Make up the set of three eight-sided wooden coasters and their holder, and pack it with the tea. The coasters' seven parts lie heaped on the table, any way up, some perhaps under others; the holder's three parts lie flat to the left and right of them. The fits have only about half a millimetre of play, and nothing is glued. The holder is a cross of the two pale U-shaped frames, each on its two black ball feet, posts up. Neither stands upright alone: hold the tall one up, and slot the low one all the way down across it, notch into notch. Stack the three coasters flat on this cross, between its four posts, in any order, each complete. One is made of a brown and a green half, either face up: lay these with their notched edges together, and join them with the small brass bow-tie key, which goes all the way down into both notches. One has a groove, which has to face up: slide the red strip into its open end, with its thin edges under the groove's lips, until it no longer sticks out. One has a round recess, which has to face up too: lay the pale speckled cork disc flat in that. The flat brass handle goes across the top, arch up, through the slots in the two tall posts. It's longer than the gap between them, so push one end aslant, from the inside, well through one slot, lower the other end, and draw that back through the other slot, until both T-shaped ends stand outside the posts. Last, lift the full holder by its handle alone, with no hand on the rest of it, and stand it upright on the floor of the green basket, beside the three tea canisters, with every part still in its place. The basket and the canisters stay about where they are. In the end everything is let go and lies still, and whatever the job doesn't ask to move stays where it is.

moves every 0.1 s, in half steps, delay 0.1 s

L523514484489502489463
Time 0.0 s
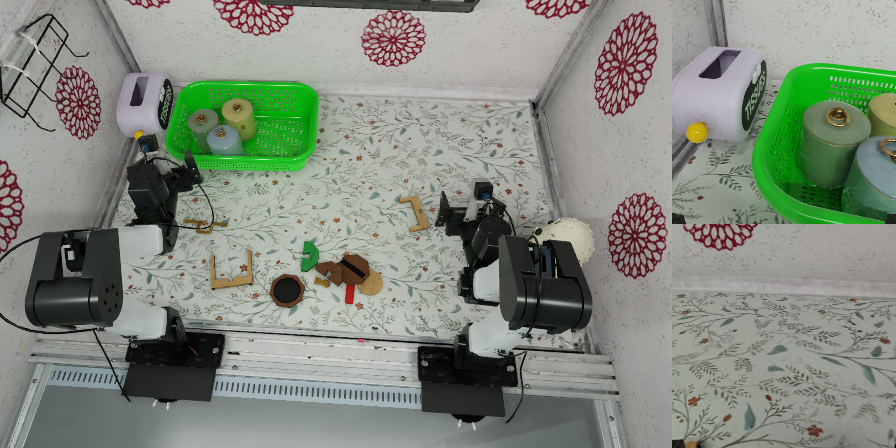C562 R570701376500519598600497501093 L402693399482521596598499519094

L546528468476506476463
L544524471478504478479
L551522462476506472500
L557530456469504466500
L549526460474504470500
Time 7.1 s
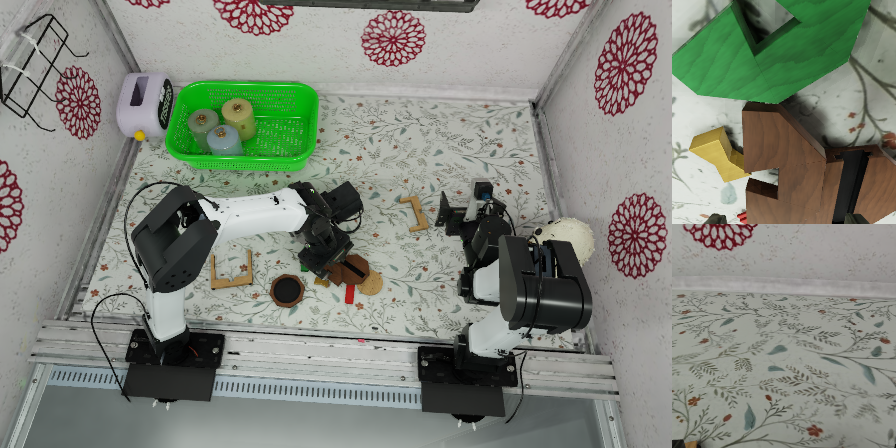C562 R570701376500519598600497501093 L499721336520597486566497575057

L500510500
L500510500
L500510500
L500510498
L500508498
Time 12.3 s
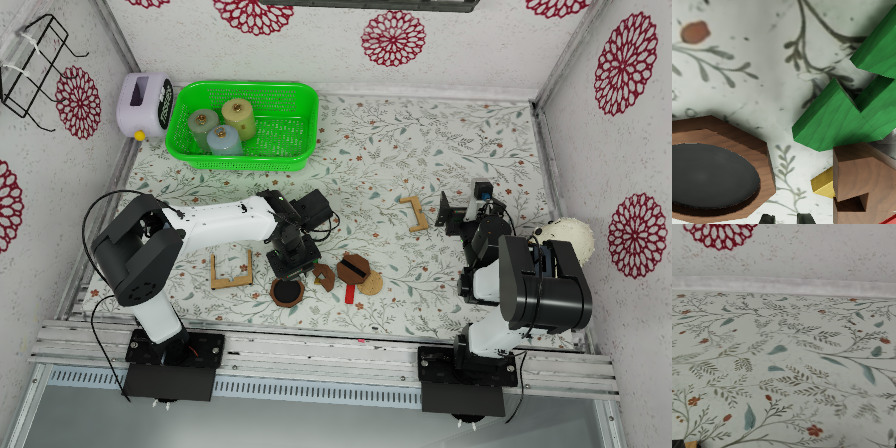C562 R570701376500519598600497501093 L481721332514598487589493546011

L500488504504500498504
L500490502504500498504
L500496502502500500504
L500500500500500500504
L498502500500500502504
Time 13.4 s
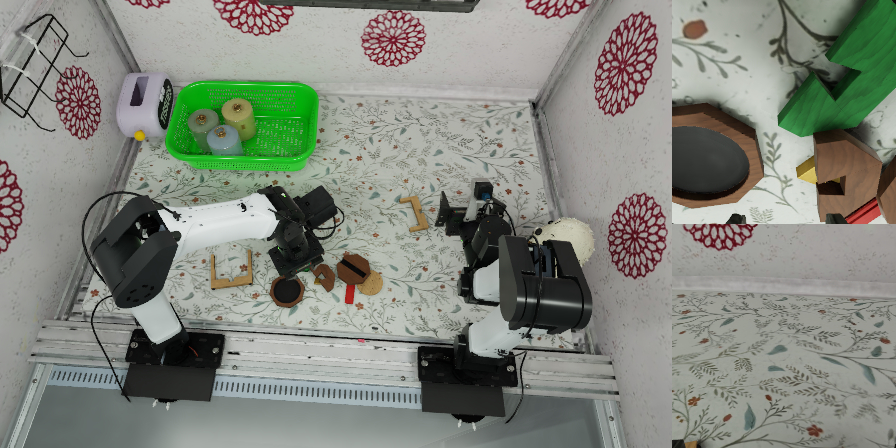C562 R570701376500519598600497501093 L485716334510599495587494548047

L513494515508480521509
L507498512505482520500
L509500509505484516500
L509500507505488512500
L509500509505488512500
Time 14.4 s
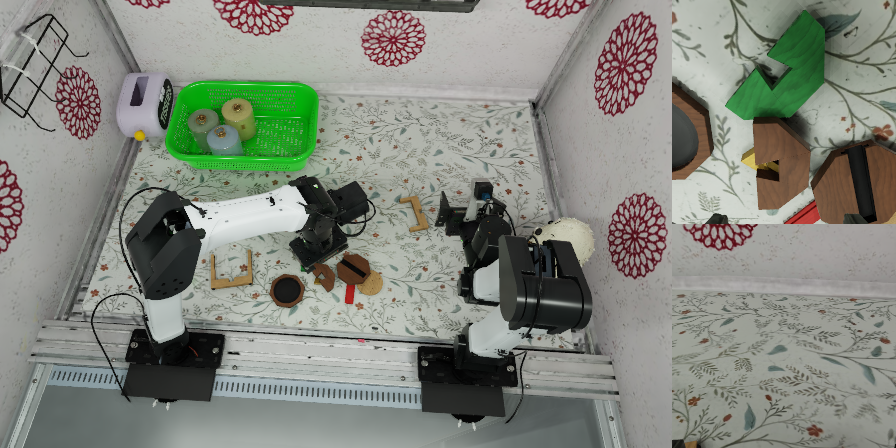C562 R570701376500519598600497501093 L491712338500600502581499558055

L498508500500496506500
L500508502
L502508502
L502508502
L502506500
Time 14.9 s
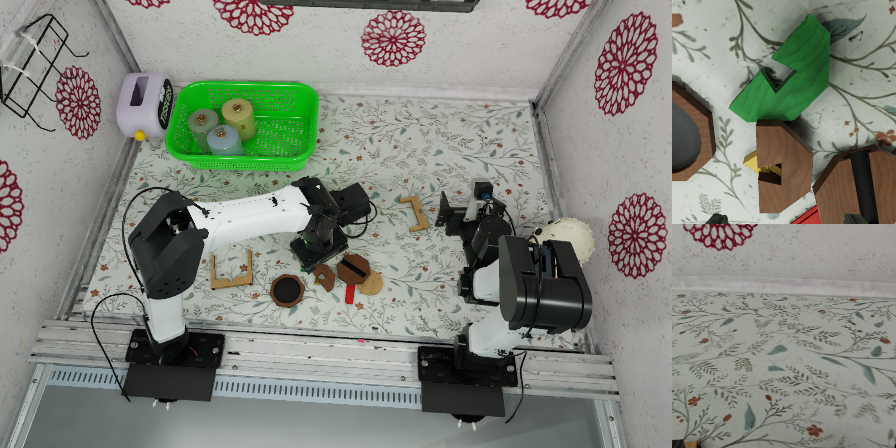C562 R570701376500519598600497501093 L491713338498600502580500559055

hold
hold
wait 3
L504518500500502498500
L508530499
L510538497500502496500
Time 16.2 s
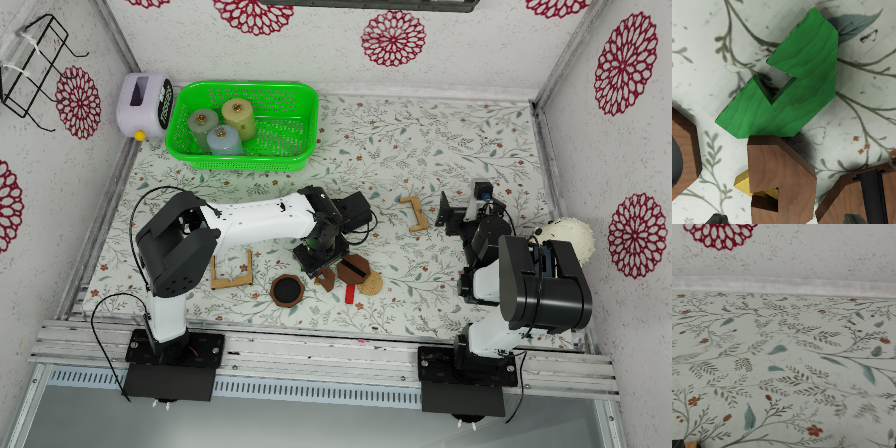C562 R570701376500519598600497501093 L492720338498600503581500559055

L500528496
L498528494498500500500
L498522494
L500518496
L498512496
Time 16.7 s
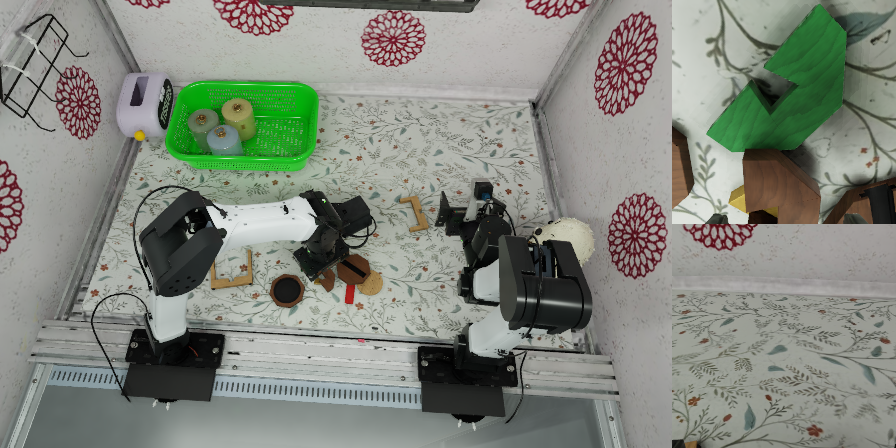C562 R570701376500519598600497501093 L492723338498600503581500559055

L498510496
L498510496
L498510496
L498508496
L498506496
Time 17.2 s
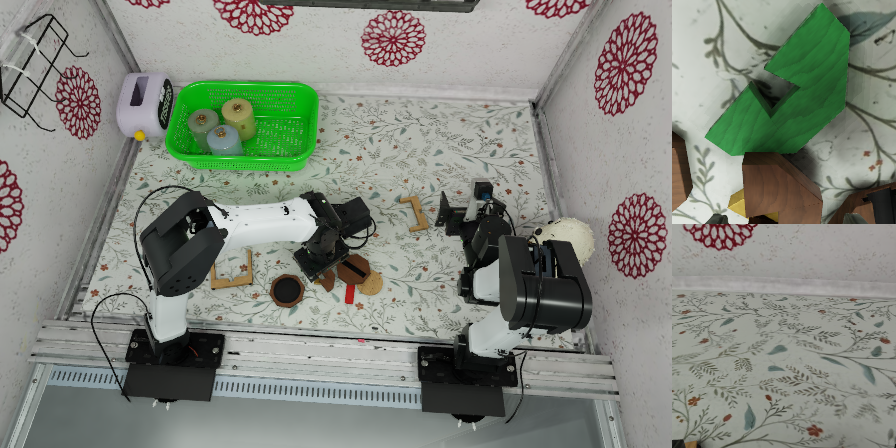C562 R570701376500519598600497501093 L492724338498600503581500559055

L500504498
hold
hold
hold
hold
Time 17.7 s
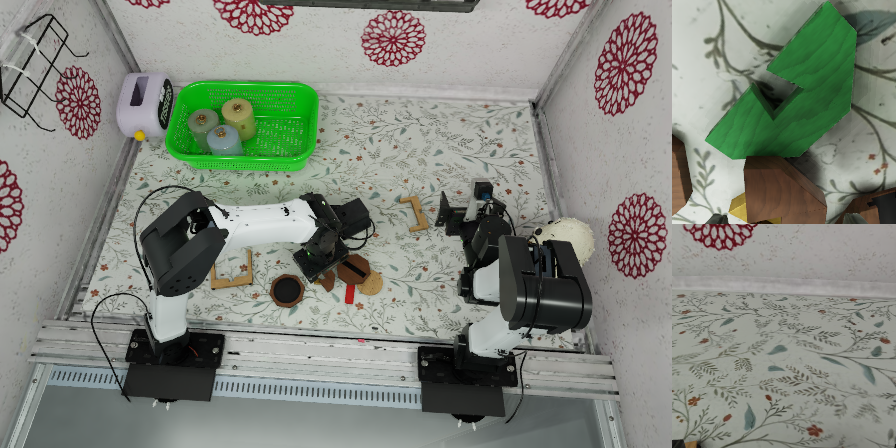C562 R570701376500519598600497501093 L492724338498600502581500559055

hold
L502504500
L502508500500502498500
L502512500
L500514500
L500510500
L502506502
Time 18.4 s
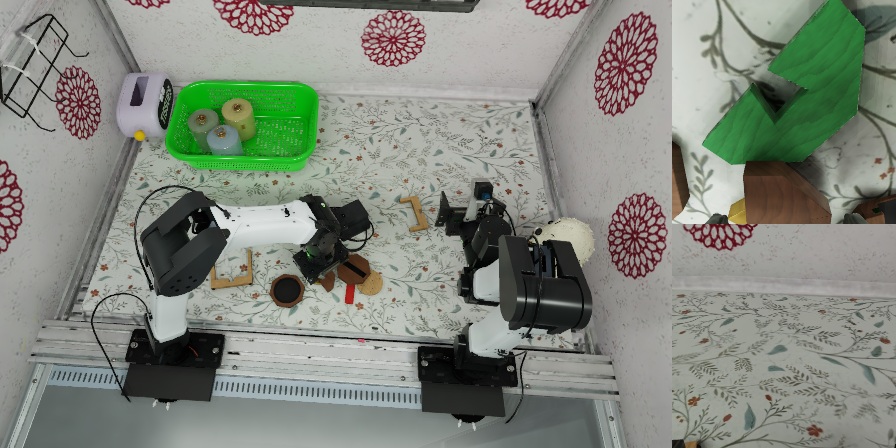C562 R570701376500519598600497501093 L492726337499600502581500559055

hold
hold
hold
hold
L500500502500502502494
L500500500500502502494
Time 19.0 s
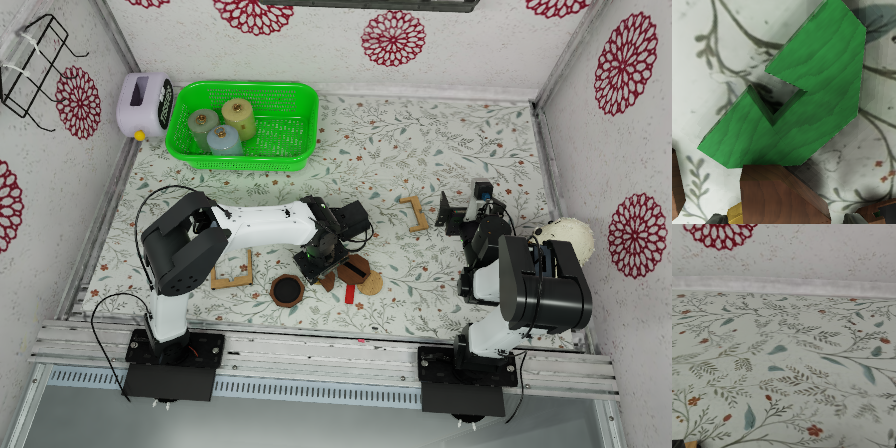C562 R570701376500519598600497501093 L492726337499600502581500559054

L500498502500502500488
L500496502500502500488
L500496502500502500488
L502496500500500500488
L502496500500500500488
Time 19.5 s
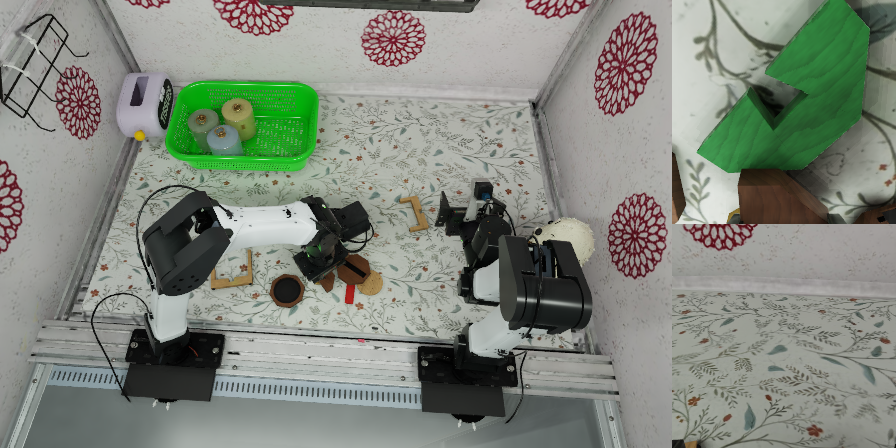C562 R570701376500519598600497501093 L492727337498600502581500558037

L500496502500500500488
L500496502500500500494
L500498500500500500494
L500498500500500500494
L500498500500500500504
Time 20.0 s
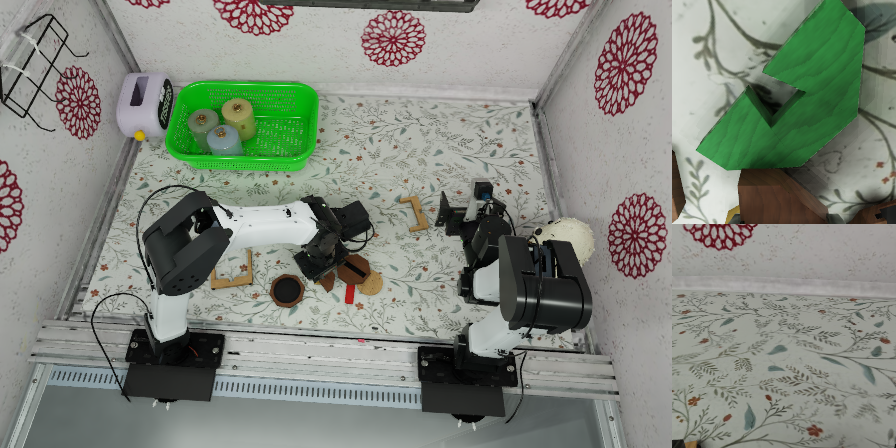C562 R570701376500519598600497501093 L492727337498600502581500558037

hold
hold
L500474504500506500500
L501448508500512500500
L507450516500524500500
L507462519500532500500
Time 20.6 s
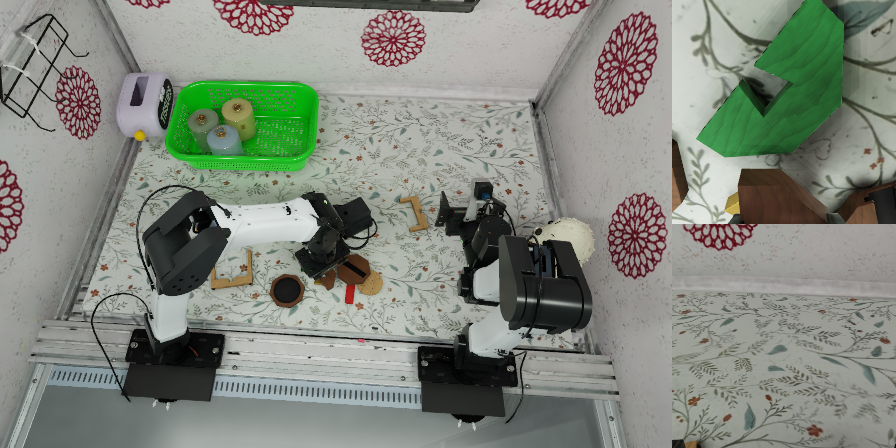C562 R570701376500519598600497501093 L493722338499600502584500554037

L504482526498542502500
L502498532498548504500
L505510536496554504500
L507514536496556504500
L511512535496558502500
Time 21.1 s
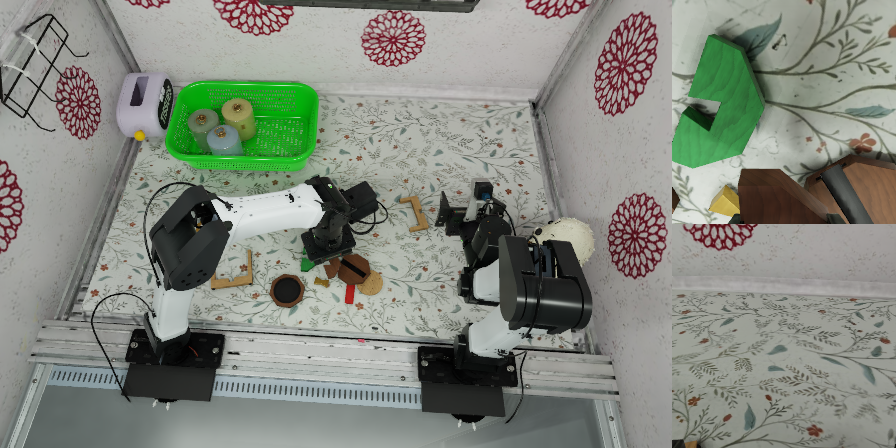C562 R570701376500519598600497501093 L495720344499600502596500529037

L513510537498558502500
L513510537498558502500
L511510537498558502500
L511510537498558502500
L511510537498558502500
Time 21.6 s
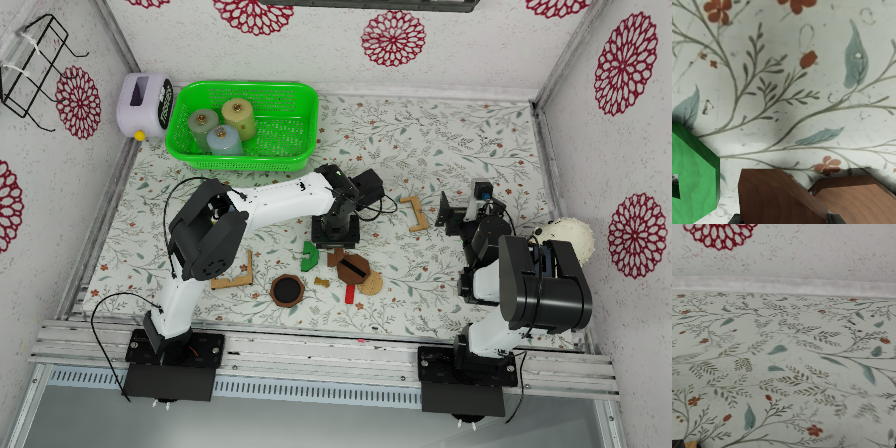C562 R570701376500519598600497501093 L498721352499600502600501494037

L511510539498558500500
L511510539496558502500
L511512539496558502500
L511512537496558502500
L511512535496558502500
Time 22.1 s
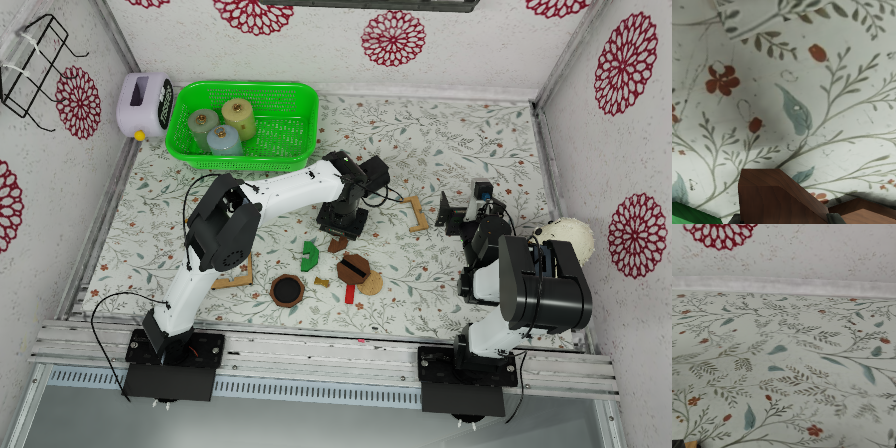C562 R570701376500519598600497501093 L502722360499600501592501461037

L511512537498558500500
L513514537498552500500
L511518533500544500500
L506516524500530500500
L503520516500520500500
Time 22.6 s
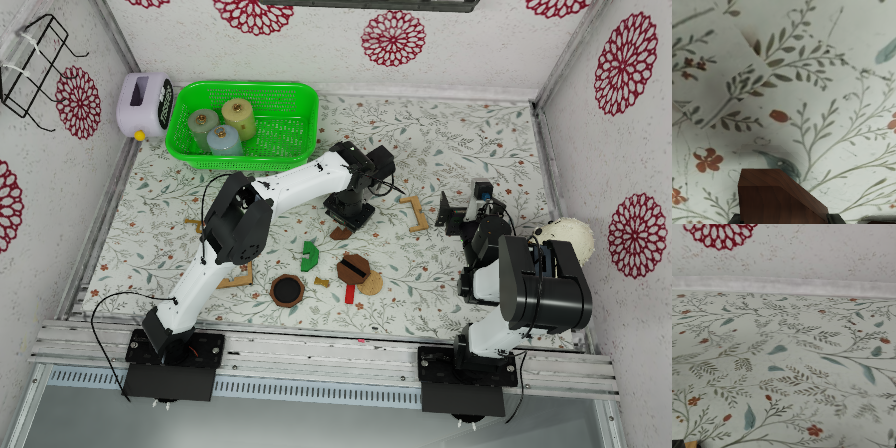C562 R570701376500519598600497501093 L504723366500600501576501435037

L501522514500514500500
L503522516500508498500
L501526514
L501526512
L501526512
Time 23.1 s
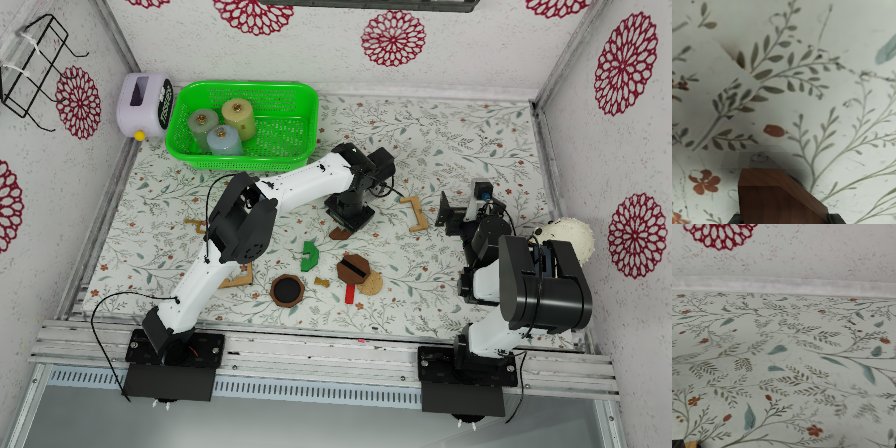C562 R570701376500519598600497501093 L504726367499600500572501431037

L499530508500500500500
L499524508
L501520508
L501516510
L501514510
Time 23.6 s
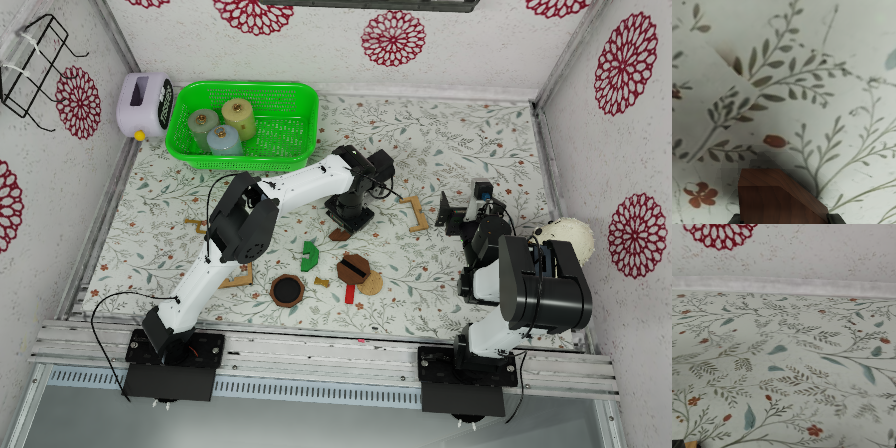C562 R570701376500519598600497501093 L504727367498600500572501430037

L503514510
L503514510
L501512508
L501506508
L500502504
hold
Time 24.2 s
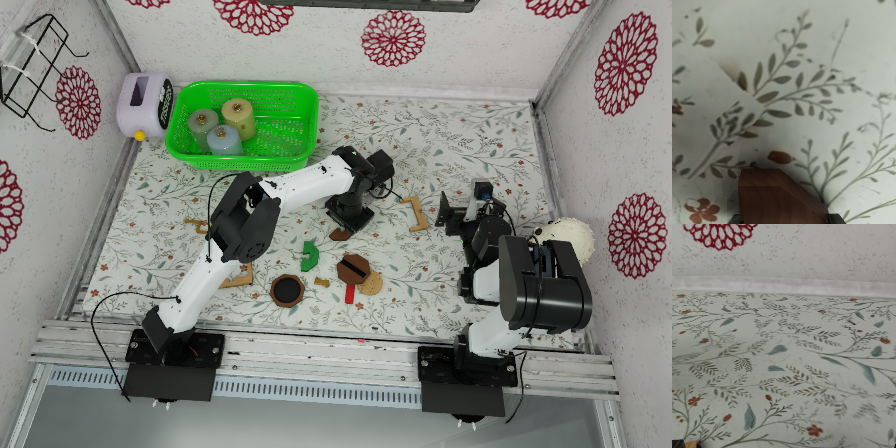C562 R570701376500519598600497501093 L504729368499600500572501431037

hold
hold
L498502496
L498502496
hold
hold
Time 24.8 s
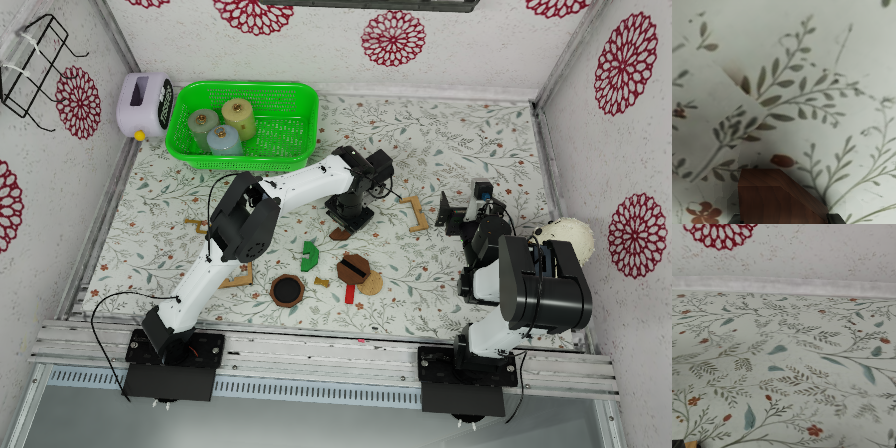C562 R570701376500519598600497501093 L504729368499600501572501431037

hold
L500500498500500500519
L500500498500500500519
L500498498500500500513
hold
hold
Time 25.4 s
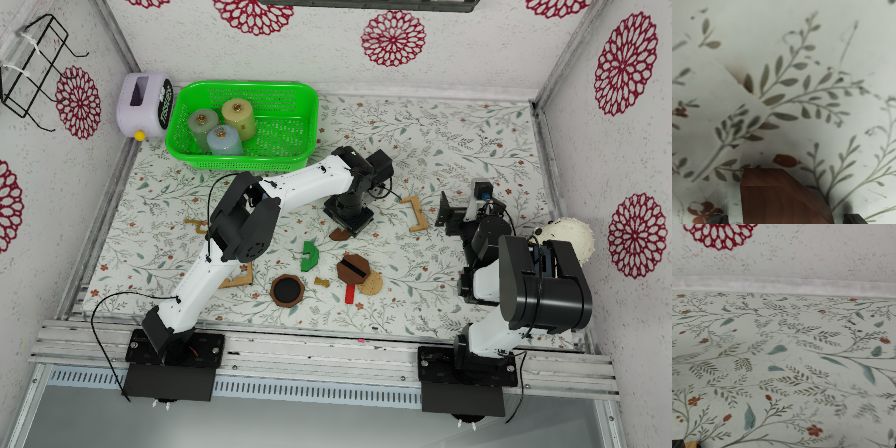C562 R570701376500519598600497501093 L504729368499600501572501431055

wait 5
L500466496500490498500
L499434492498482498500
L501430486498472500538
L507430485502464498538
L507444481502458498521
L504452476502452498500
L508454471502448498500
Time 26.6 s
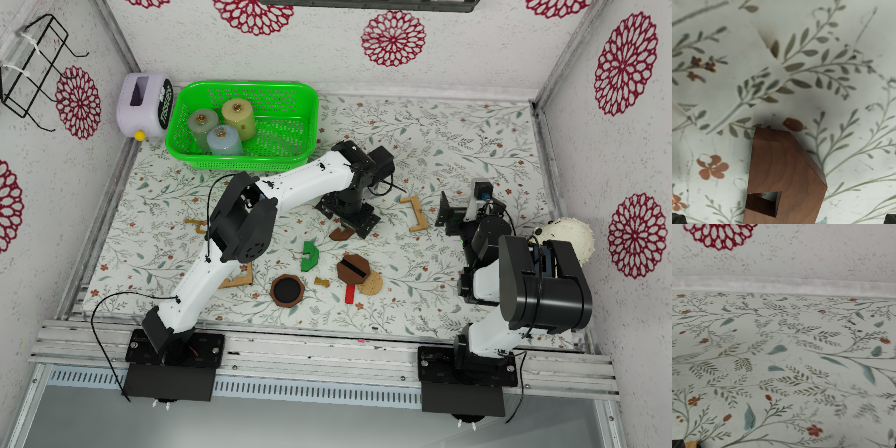C562 R570701376500519598600497501093 L503724365496600498584502446093

L508456469502444498500
L508458469504440498500
L504462470502438498500
L506462471504438498500
L508462475504438498500
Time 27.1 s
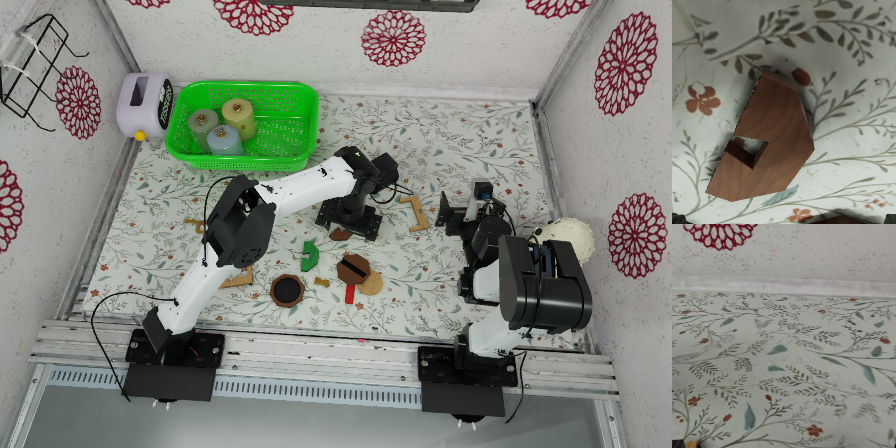C562 R570701376500519598600497501093 L504722358495600496597504476093

L510462475504438498500
L510464473504438498500
L508464471504438498500
L506464473504438500500
L508462475506438498500
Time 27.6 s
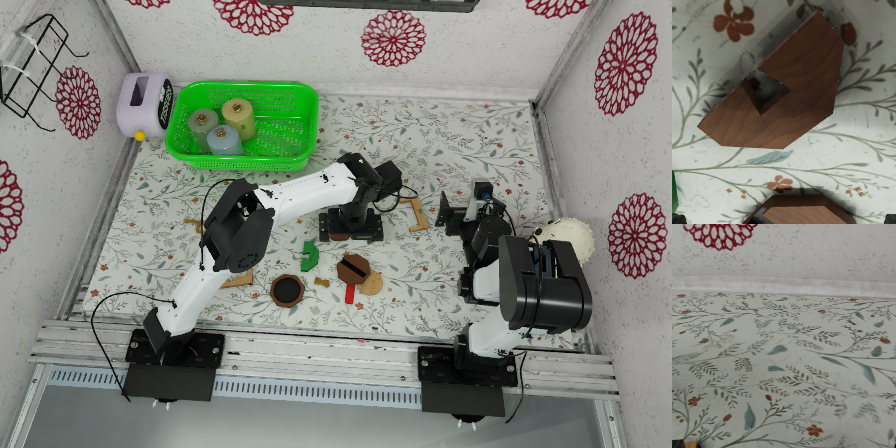C562 R570701376500519598600497501093 L506721352494600495599506510093

L508462475506438500500
L506464473506438500500
L508464473506438500500
L506466471504438500500
L506464473504438500500
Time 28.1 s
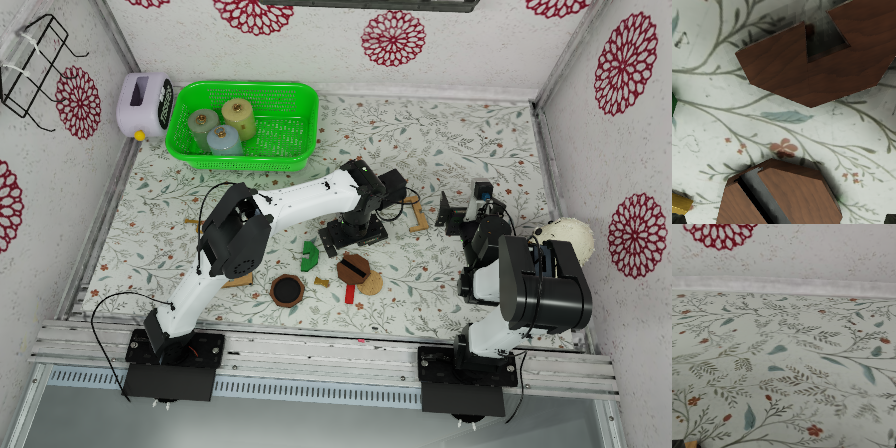C562 R570701376500519598600497501093 L508720347494600494590508544093

L505468482504454500500
L503468482504456500500
L501468482504460500500
L500468480504460500500
L502466480504462500500
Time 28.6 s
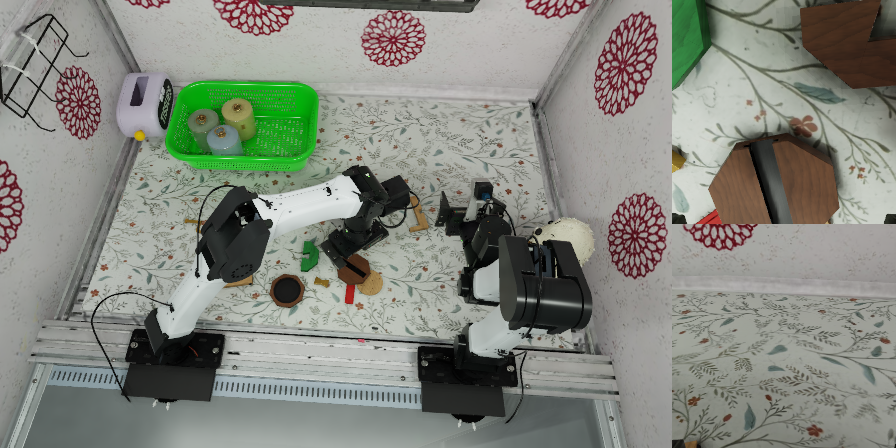C562 R570701376500519598600497501093 L509719344493600494575509565093

L502468480504464500500
L500468480502464500500
L499470486502472500500
L497470490502482498500
L496472494502488498500
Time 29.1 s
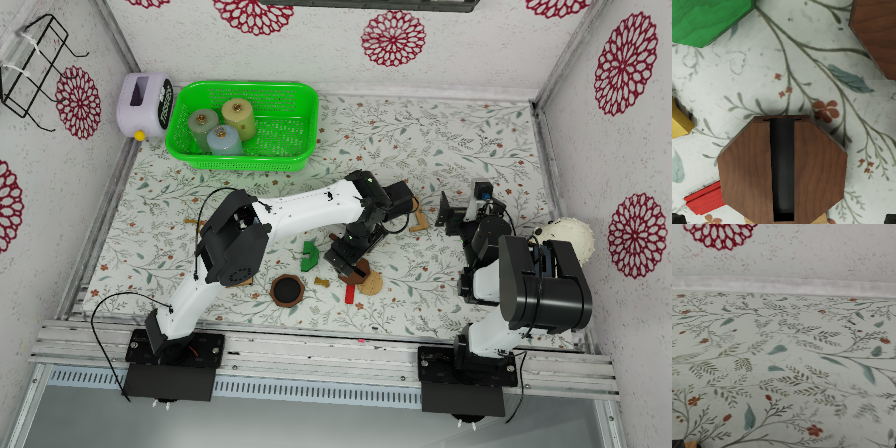C562 R570701376500519598600497501093 L510718341493600493563509577093

L496472496502494498500
L500472498
L500472498
L500474498
L500478498
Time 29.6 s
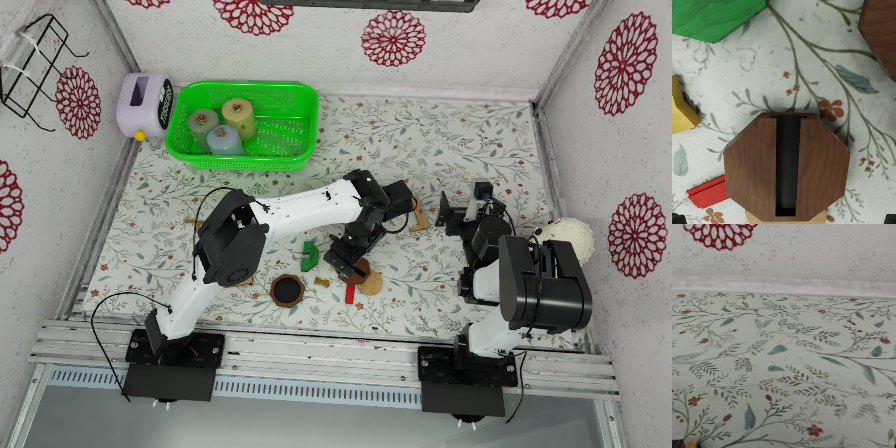C562 R570701376500519598600497501093 L510716341494600493561509579093

L500488498
L500496500
hold
hold
hold
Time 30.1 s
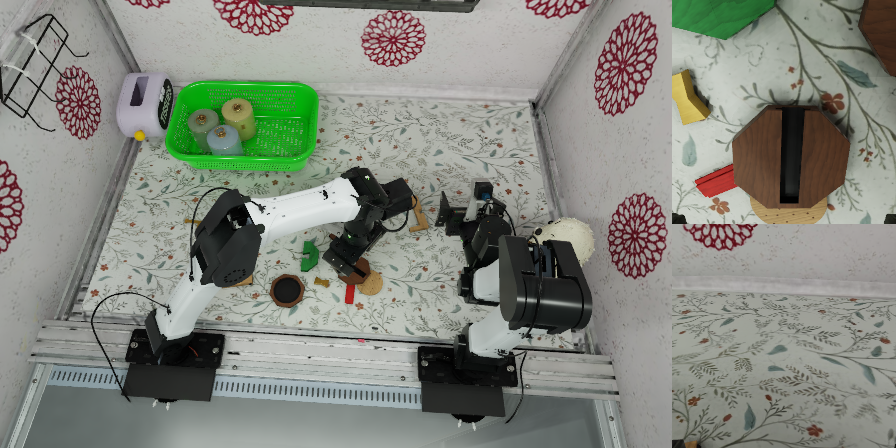C562 R570701376500519598600497501093 L510714340495600494561508579093

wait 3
L504522504496500498500
L508540503490500495500
L510552505487502493500
L508558501486502495500
L504562502488502499500
L500564502490502501500
L496566498492502503500
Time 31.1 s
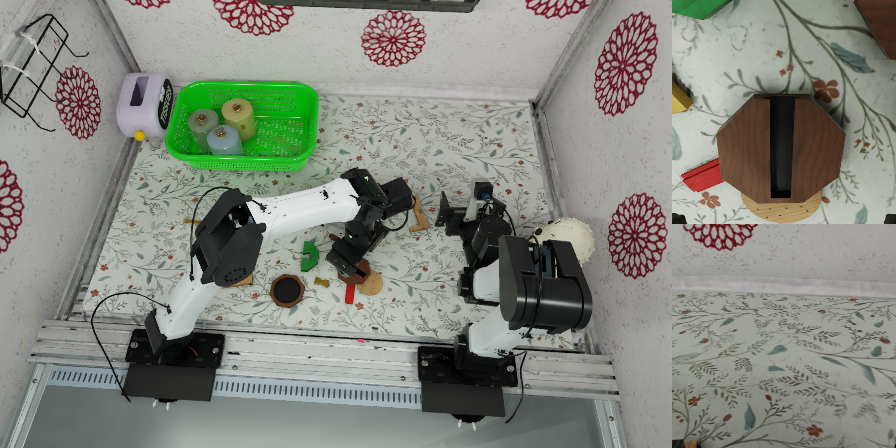C562 R570701376500519598600497501093 L512717340500600490562508578093

L494560498492502505500
L494556498492502505500
L494554498494500504500
L492558497492500507500
L490558495492500507500
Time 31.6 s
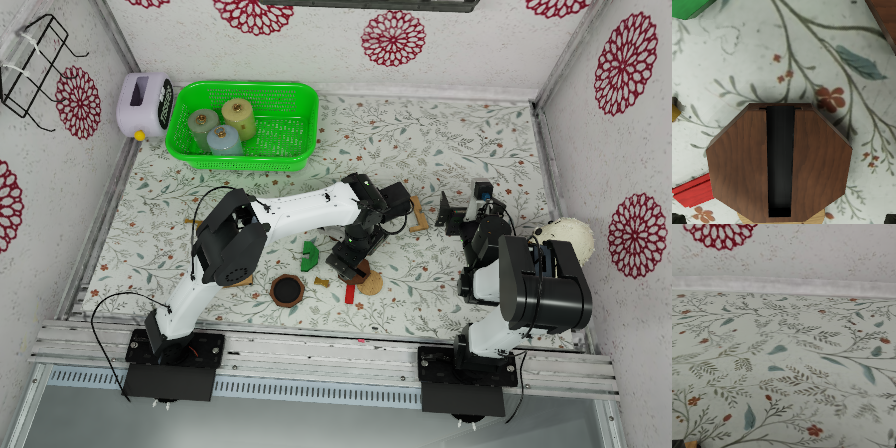C562 R570701376500519598600497501093 L512721340500599490562508578093

L492552497492502507500
L492548497494502506500
L492544497494502504500
L492542497494500504500
L492540497494500506500
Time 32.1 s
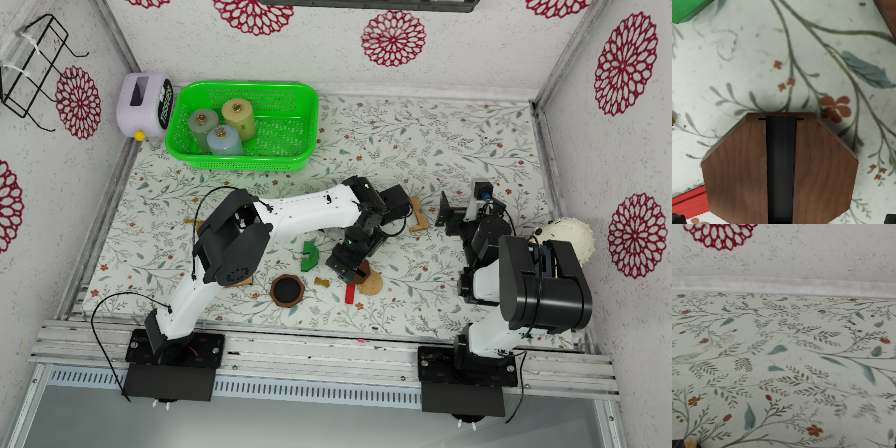C562 R570701376500519598600497501093 L512723340499599489562509578093

L492536499494500504500
L492534499494500504500
L494524498
L498510500
hold
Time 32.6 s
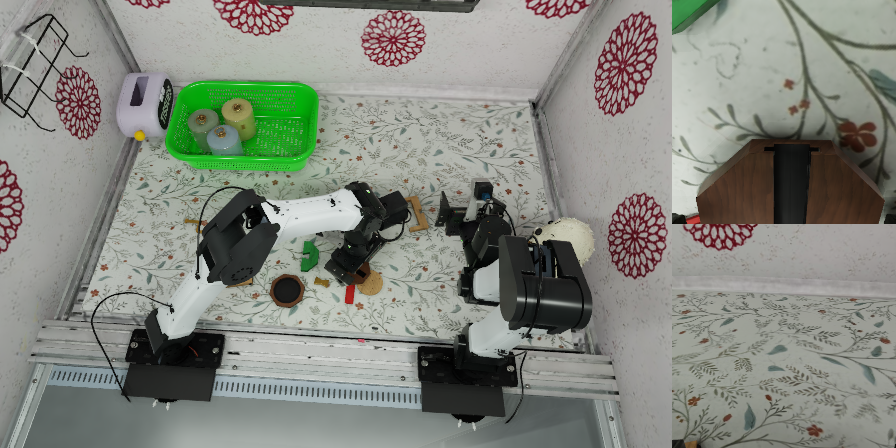C562 R570701376500519598600497501093 L511728339497599487562512577093

L498498504
L498498502
hold
hold
hold
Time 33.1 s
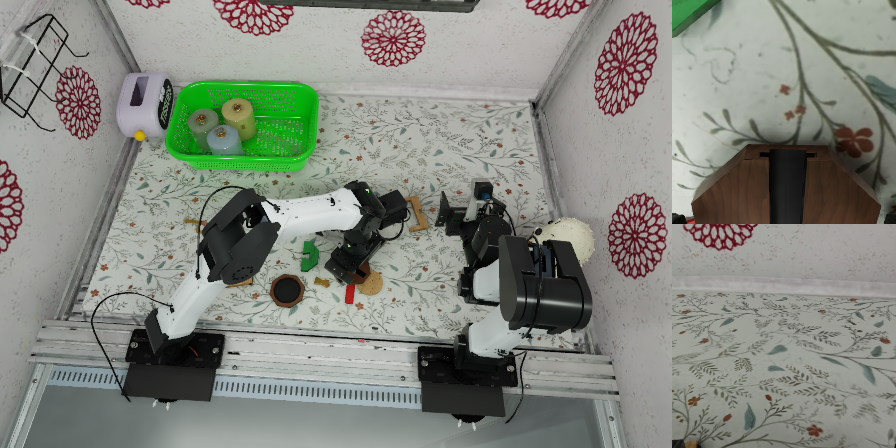C562 R570701376500519598600497501093 L511728339497599487562512578093

L500498500500500500492
L500498500500500500492
L500498498500502500484
L500498500500500500484
L500498500500500500484
L500498500500500500484
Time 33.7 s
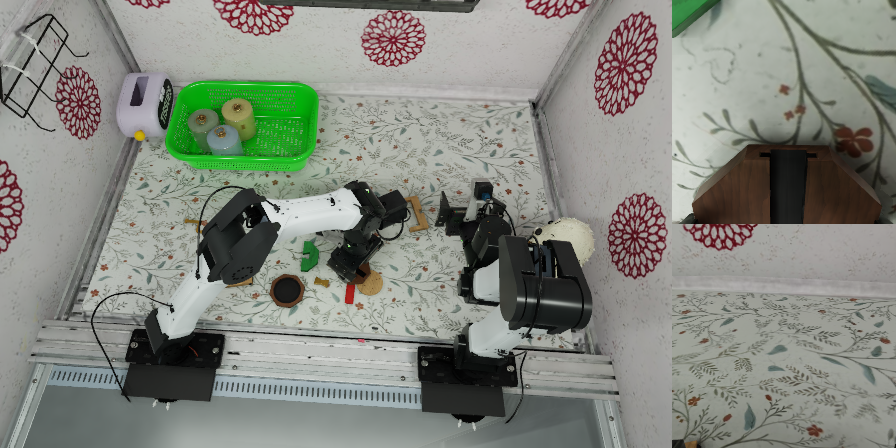C562 R570701376500519598600497501093 L511728339497599487562512577075

L500498498500500500492
L500498500500500500492
L500498500500500500492
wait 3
L494472504500508500490
L491448511502514500490
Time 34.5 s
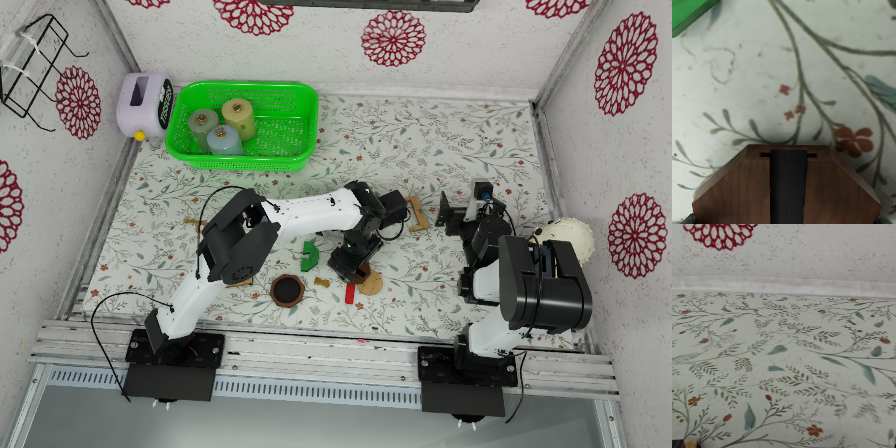C562 R570701376500519598600497501093 L511728339497599487563512577075

L489446519502526498490
L490454527504532496490
L484468529504542494490
L482478533506550494490
L485482537507556491490
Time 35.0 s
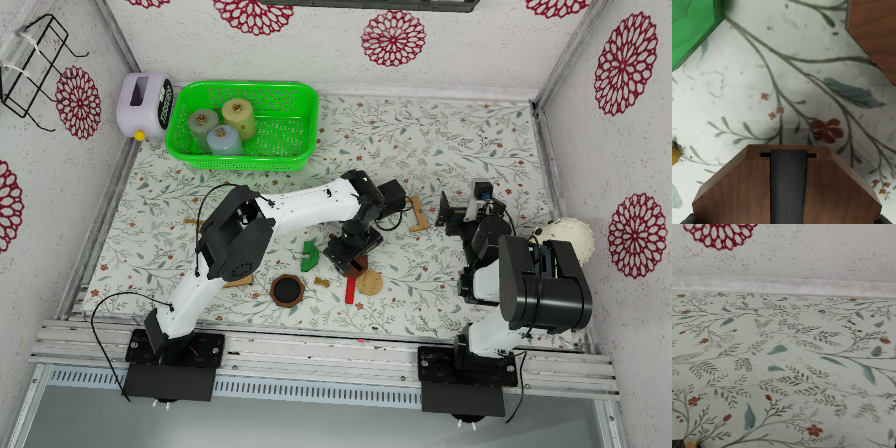C562 R570701376500519598600497501093 L508723342496599486576512564075

L485482539507558489490
L487484541509560489490
L487484541509560489490
L487486543509560489490
L489486543509562489490
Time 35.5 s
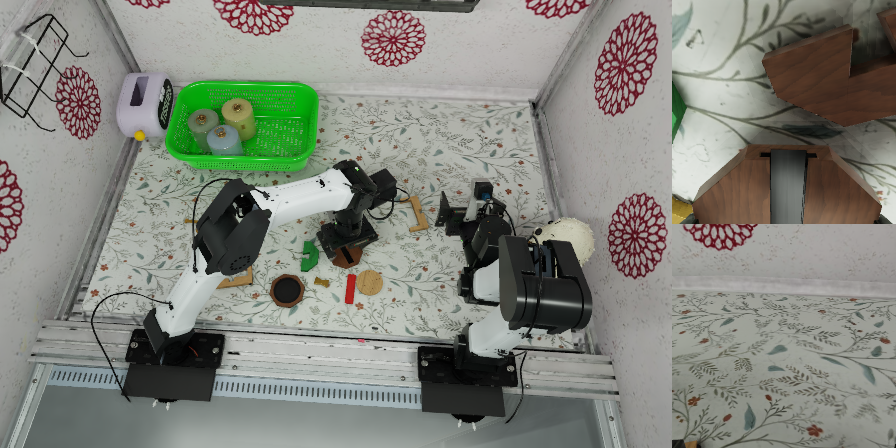C562 R570701376500519598600497501093 L504723348496599487593508535075

L489486545511562489490
L491488545511562491490
L491488545511562491490
L493488547511562489490
L494490549511560491490
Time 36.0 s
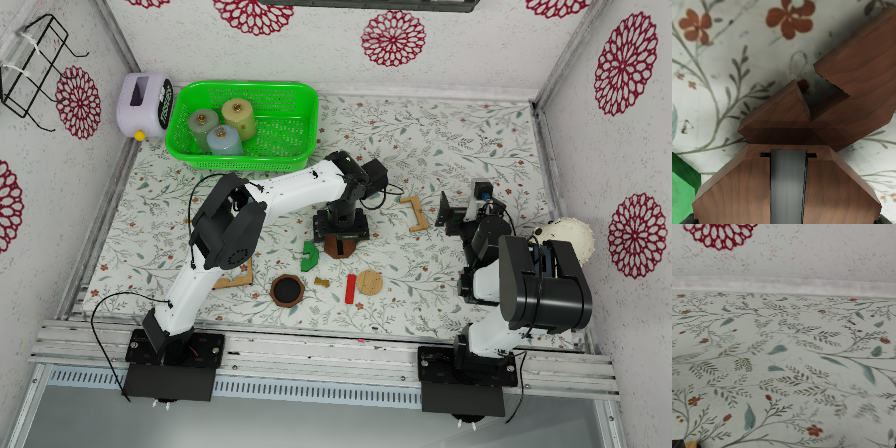C562 R570701376500519598600497501093 L500723354497599489600503500075

L494492551511560491490
L496492550511562491490
L494498549512562493490
L492500549510562493490
L492504549510562495490
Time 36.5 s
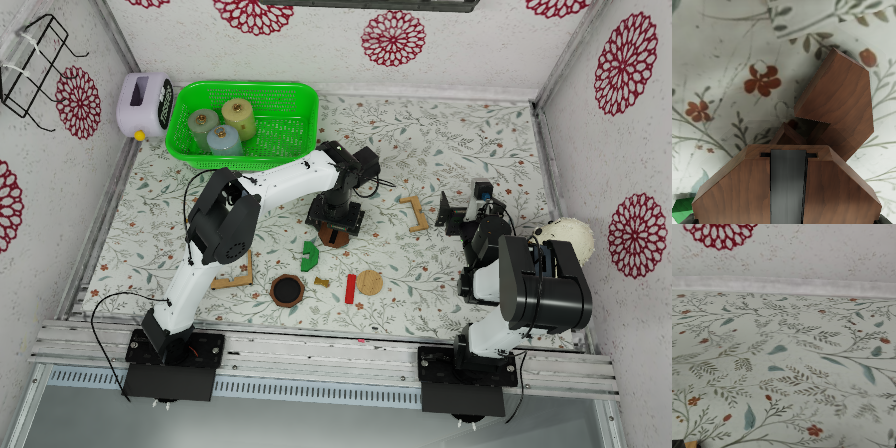C562 R570701376500519598600497501093 L496721361498600492594499466075

L494504549510562495490
L492506549510562495490
L491506547510562495490
L492506549510562495490
L494506551510560495490
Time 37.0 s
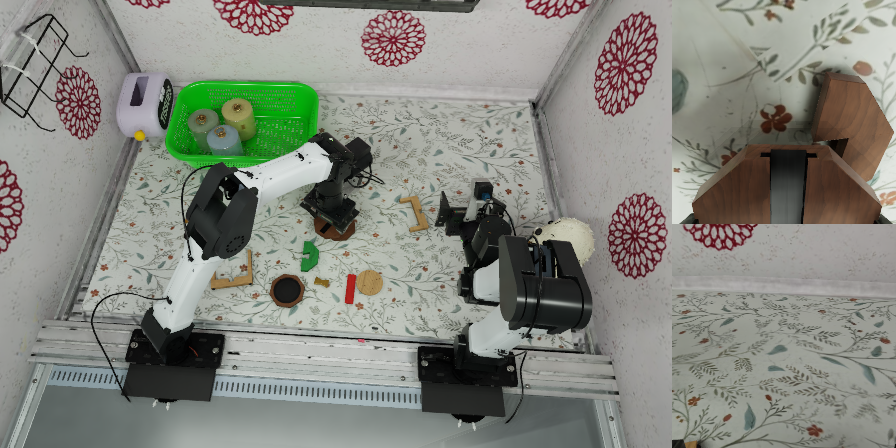C562 R570701376500519598600497501093 L492722368499600494576497435075

L496504550510560495490
L496504550510562497490
L494504549510562497490
L494506549508562497490
L491506547508560497490
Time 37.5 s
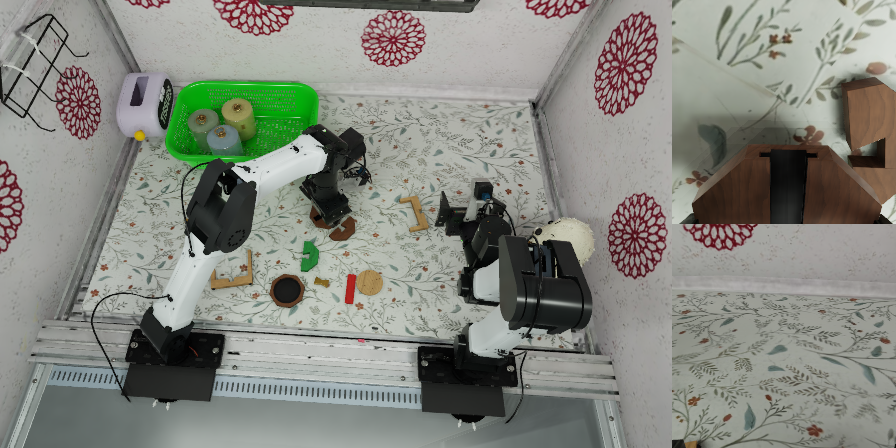C562 R570701376500519598600497501093 L490723376499600497549498413075

L495508546508554497490
L495510540508548497490
L501516534508536497490
L504520528508526497490
L508520525508518495490
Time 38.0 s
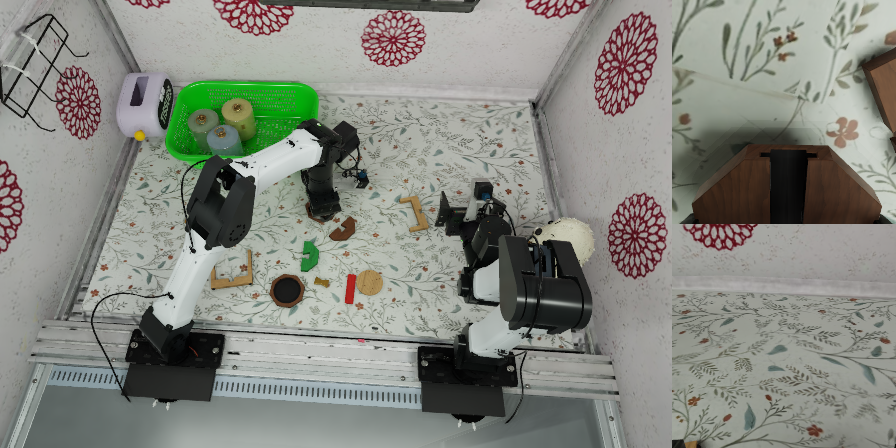C562 R570701376500519598600497501093 L487724381499600499525499403075

L508524521506510498490
L505528516504506498490
L503532512
L501530510
L503524512
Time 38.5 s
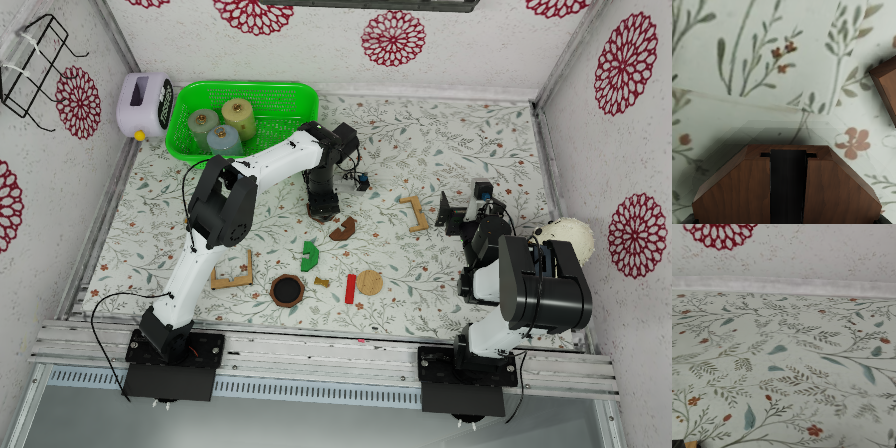C562 R570701376500519598600497501093 L487727382499600499521499402075

L505518514
L505514514
L505514514
L503514512
L503512510
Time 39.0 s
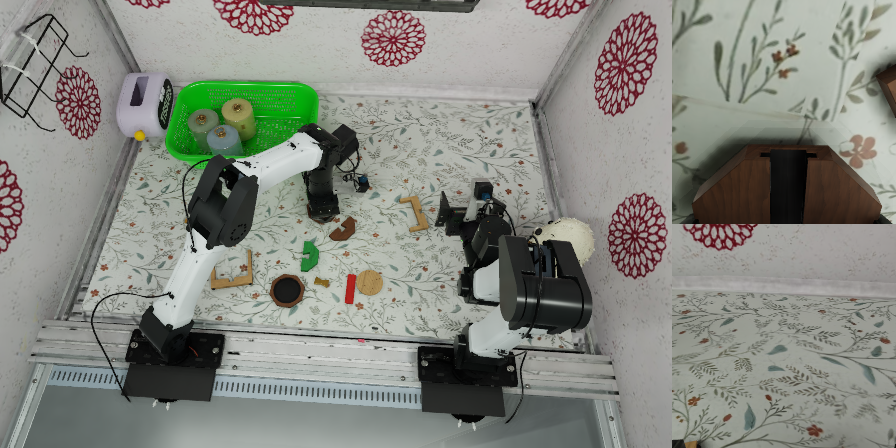C562 R570701376500519598600497501093 L488728383500600500520500402075

L500508506
L502504504
hold
hold
hold
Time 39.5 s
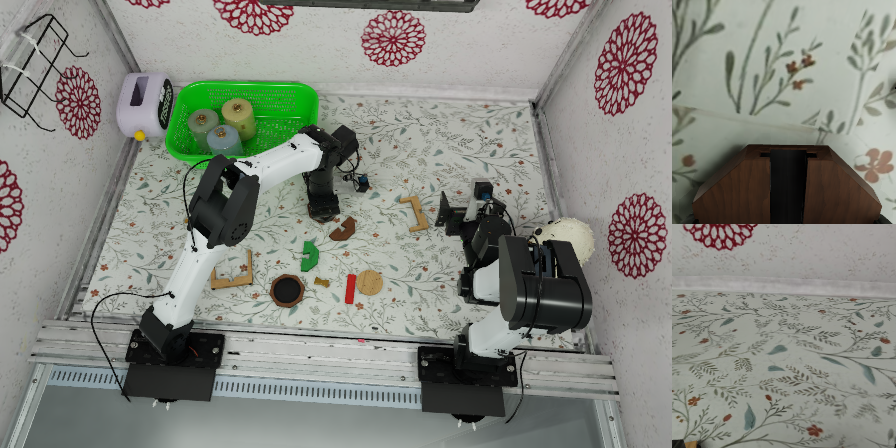C562 R570701376500519598600497501093 L488729384500600501520501402075

hold
L500498498500500502519
L500498500500500502519
L500498500500500502514
hold
L502496498
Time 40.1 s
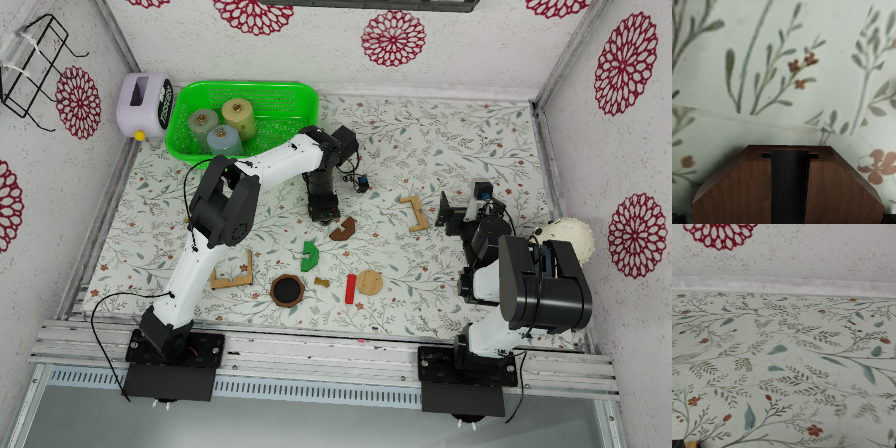C562 R570701376500519598600497501093 L488729384500600501520501402092

L502496498
L502496500
L502496500
L504496500
hold
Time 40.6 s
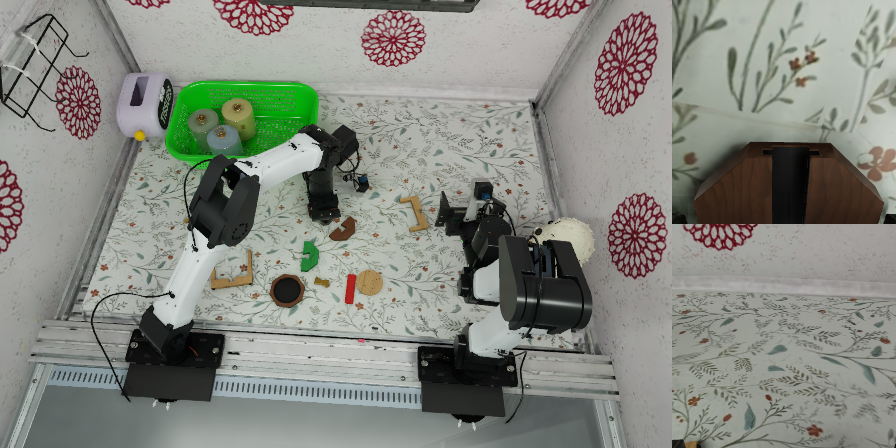C562 R570701376500519598600497501093 L488729384499600501520501402092

hold
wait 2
R487510485486498507460 L500470500
R472520470475498514460 L502440498
R469524466473498516463 L502434498
R458540451462496523483 L498454494
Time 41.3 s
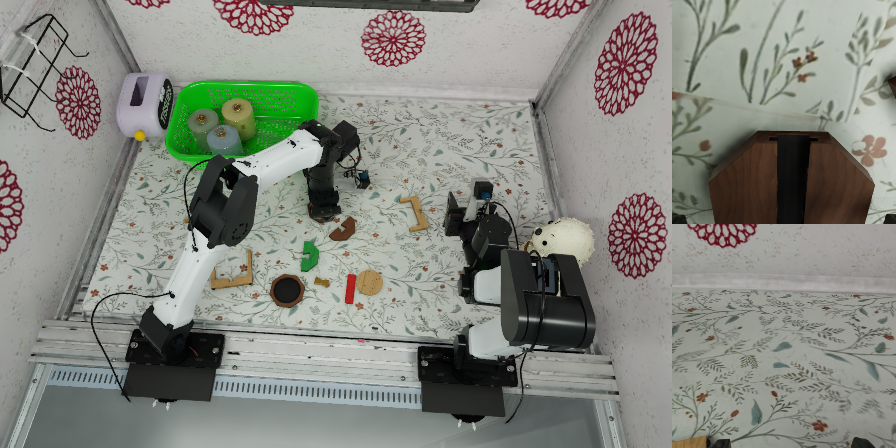C562 R567697374497521598600500503047 L489723385501600502520502402092

R453562437446498528491 L491478489
R442562424438498533500 L491488491
R440562420436498533500 L496488494
R448566424434502529500 L498488498
R454564425434506525500 L500488500
